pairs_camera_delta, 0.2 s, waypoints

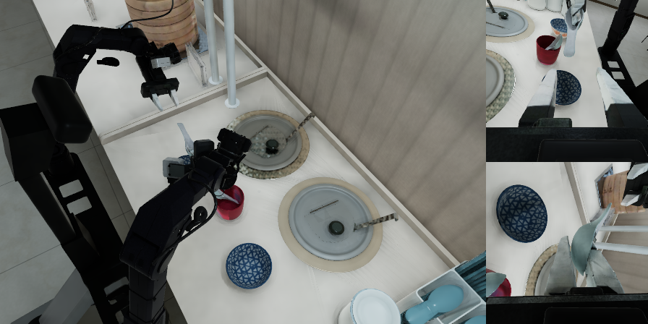R -131 -23 884, -48 -30 83, 4 -95 -32, 12. L -209 -156 951, 46 83 -33, -83 26 -49, 43. Camera 920, -1 -57 -82

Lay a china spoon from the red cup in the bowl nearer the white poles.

R: position x=+1 y=-4 z=+2 rotation rx=+2.5 ry=-0.5 rz=-2.6 grip=-12 | L: position x=+0 y=+0 z=+0 rotation rx=+0.0 ry=-0.1 rz=+0.0 grip=-1
